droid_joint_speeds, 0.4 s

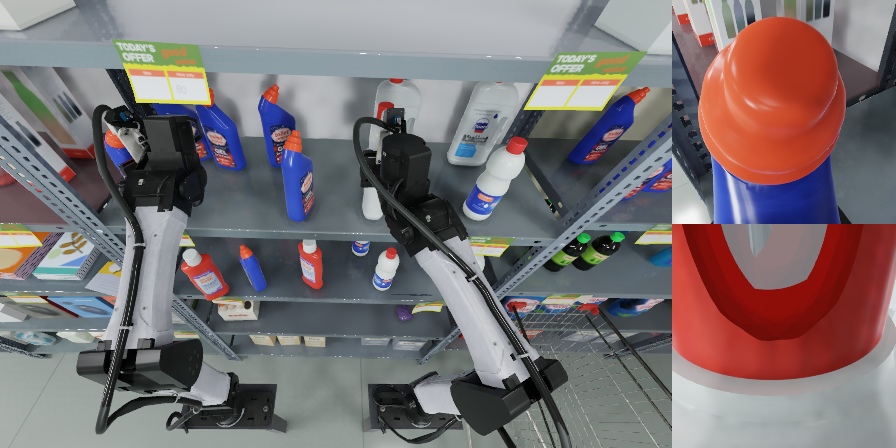R joints 25 83 100 -30 23 3, 414 -112 545, 98 2 -19, 3 -100 2, 45. L joints 3 90 112 -49 -53 -19, 371 386 532, 48 84 -26, 86 -51 -6, 40. Camera -70 -11 898, 63 -2 -78, 0 -100 2

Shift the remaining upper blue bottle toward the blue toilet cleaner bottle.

[-0.67, -0.18, -0.14, -0.03, -0.66, -0.07, 1.00, -0.12, -0.27, -0.32, 0.29, 0.87, 0.35, 1.00]
